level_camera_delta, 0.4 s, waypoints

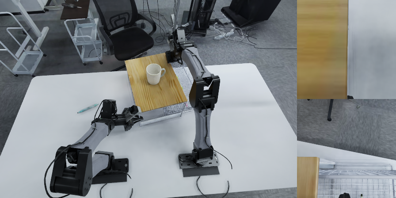R 132 682 705, -13 81 57, 97 -2 26, 0. L -51 749 335, 87 43 25, 27 1 -96, 6. Camera 854, -1 85 52, 100 1 0

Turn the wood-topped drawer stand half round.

R500501500500500500500 L502500496499501498495
